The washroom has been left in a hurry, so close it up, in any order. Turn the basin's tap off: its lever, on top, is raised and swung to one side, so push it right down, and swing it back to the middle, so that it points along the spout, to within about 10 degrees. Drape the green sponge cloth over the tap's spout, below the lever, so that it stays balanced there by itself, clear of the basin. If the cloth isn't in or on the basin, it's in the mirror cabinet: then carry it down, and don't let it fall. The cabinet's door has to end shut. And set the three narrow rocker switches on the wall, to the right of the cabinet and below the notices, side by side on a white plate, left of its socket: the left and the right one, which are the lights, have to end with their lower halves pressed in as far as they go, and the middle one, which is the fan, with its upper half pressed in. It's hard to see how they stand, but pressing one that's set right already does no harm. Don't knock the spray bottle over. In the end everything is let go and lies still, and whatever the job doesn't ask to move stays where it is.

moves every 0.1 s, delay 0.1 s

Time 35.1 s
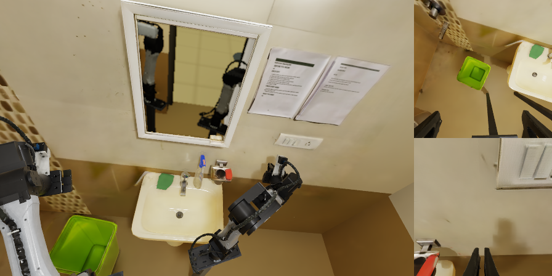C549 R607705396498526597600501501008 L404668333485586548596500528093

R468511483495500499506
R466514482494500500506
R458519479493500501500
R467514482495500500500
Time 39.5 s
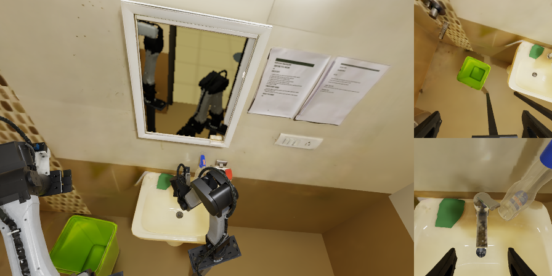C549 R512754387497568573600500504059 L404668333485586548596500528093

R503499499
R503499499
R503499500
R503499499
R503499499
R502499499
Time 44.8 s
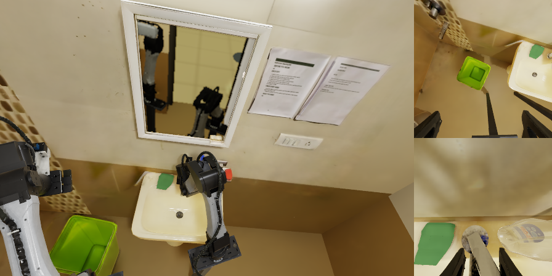C549 R516763408501567574600499500038 L404668333485586548596500528093

R480502491498497502500
R478502492498496503500
R480502493498496503500
R481502494498496503500
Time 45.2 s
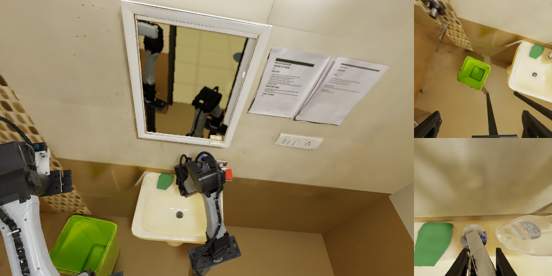C549 R516763407504567574600496498033 L404668333485586548596500528093

R481502494498495503500
R481502494498495504500
R482501495498495504500
R486501497499496504500
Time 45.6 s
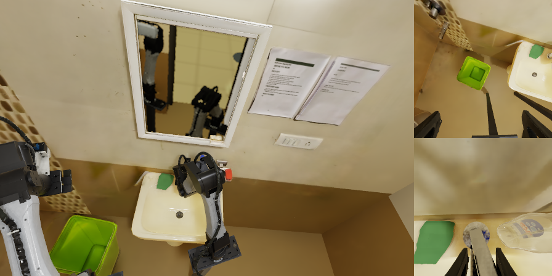C549 R514764406503568574600496499033 L404668333485586548596500528093

R490500499499497503500
R494499501500498503500
R496499501
R497498502
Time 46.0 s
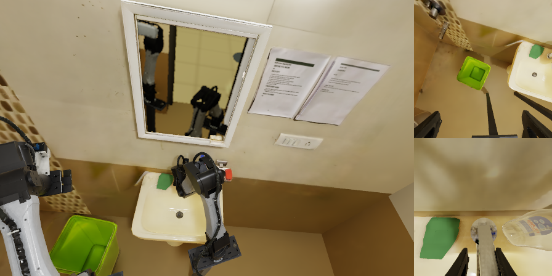C549 R511764406500569573600498501032 L404668333485586548596500528093

R498498502
R499498502
R499498502
R499498502
R499498502
R499498502
R499498502
R499498502
R499498502
R502491499494500500500
R505483497486500501500
R508477493479500501505
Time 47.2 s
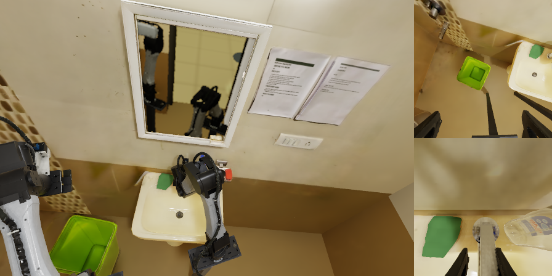C549 R511765405499571571600500502032 L404668333485586548596500528093

R512470491476501500505
R513476491483502498500
R515486490489503496500
R526505482490505491500
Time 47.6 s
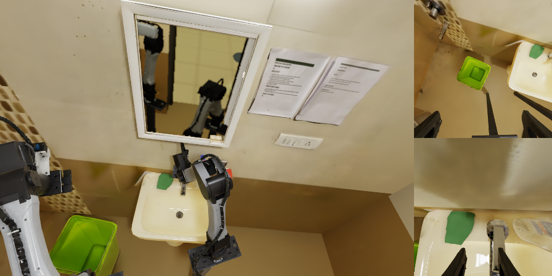C549 R505755408487579559599510508037 L404668333485586548596500528093

R533514479490507488500
R533511484493508488500
R533509487495508488500
R530507489496507488500
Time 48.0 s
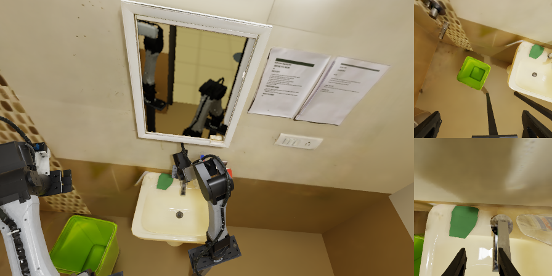C549 R505756405486583555599511509037 L404668333485586548596500528093

R527504492497507489500
R521500498500506492500
R514497501501504494500
R508498502502502496500
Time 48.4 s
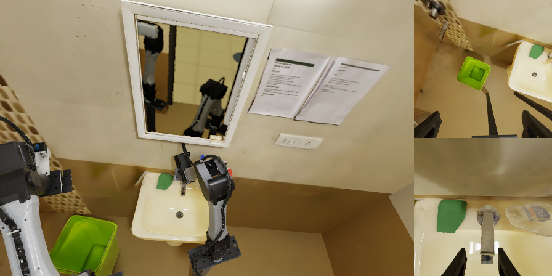C549 R511757402494586552600504504037 L404668333485586548596500528093

R504499502
R501499502
hold
hold
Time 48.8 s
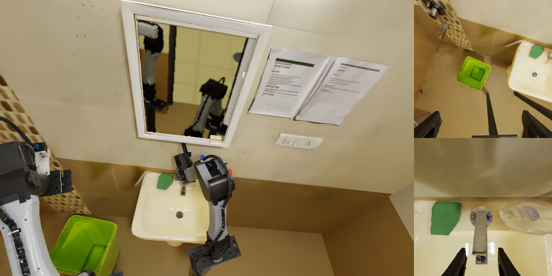C549 R513757402498585552600501502037 L404668333485586548596500528093

hold
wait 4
R499500500500500501474
R499500500500500501474
R499500500500500501486
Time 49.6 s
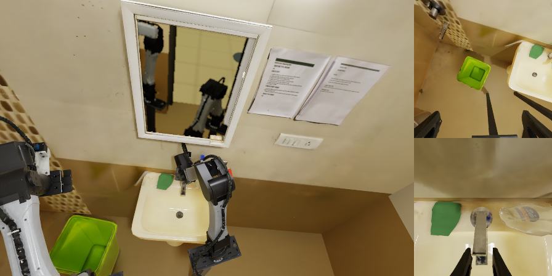C549 R513757402498585553600501502019 L404668333485586548596500528093

hold
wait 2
R499506499
R499511498
R499516497
